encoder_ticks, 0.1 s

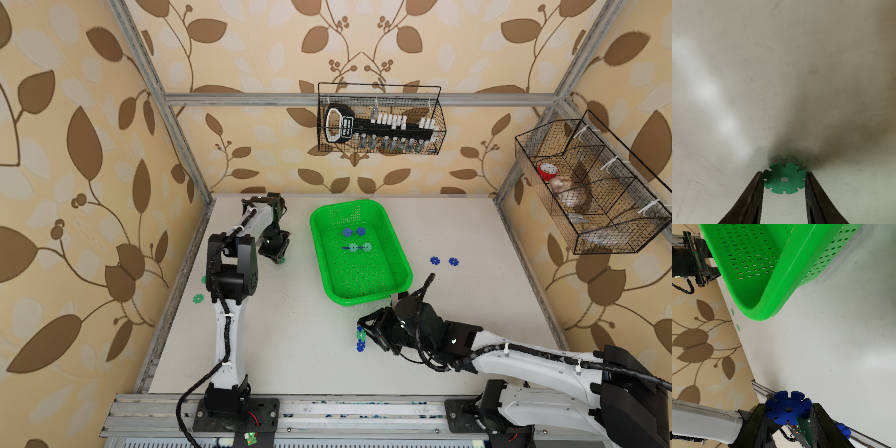R joints 57 67 32 -1 -4 91, 177 -8 125, 37 71 -60, -34 -49 -80, 31. L joints -5 136 113 -68 2 -78, 450 259 21, -3 -3 -100, 95 -30 -2, 31. Camera -114 63 882, 64 0 -77, 0 -100 0
2701,2814,2412,2032,2002,3083,31,1988,3591,3332,1269,2072,1165,31

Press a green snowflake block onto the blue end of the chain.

2701,2814,2412,2032,2002,3083,20,1979,3437,3215,1323,2107,1202,20
